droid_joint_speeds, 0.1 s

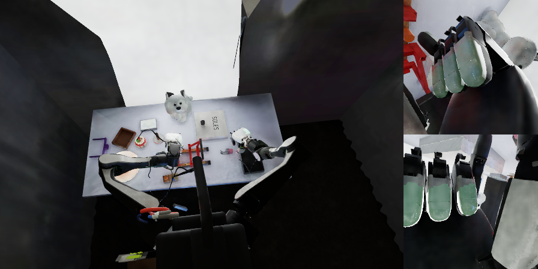R joints -67 -47 52 -160 -40 118, 387 -237 45, -14 55 -82, -97 -26 -1, 35, tips 30 97 69, 35 39 76, 15 70 -3, 30 67 -19, 44 66 -31. L joints 23 -71 38 -99 -69 145, 378 106 85, -7 -2 -100, 100 3 -7, 29, tips 8 -101 86, 6 -48 89, 16 -80 19, 36 -79 13, 54 -79 7. Camera -182 -5 1281, 48 -3 -88, -9 -100 -1

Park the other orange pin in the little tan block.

[0.00, 0.00, 0.00, 0.00, 0.00, 0.00, 0.59, 0.000, 0.000, 0.000, 0.000, 0.000, 0.000, 0.000, 0.000, 0.000, 0.000, 0.000, 0.000, 0.000, 0.000, 0.000, -0.01, -0.25, 0.30, -0.02, 0.02, 0.05, 0.66, 0.000, 0.000, 0.000, 0.000, 0.000, 0.000, 0.000, 0.000, 0.000, 0.000, 0.000, 0.000, 0.000, 0.000, 0.000]
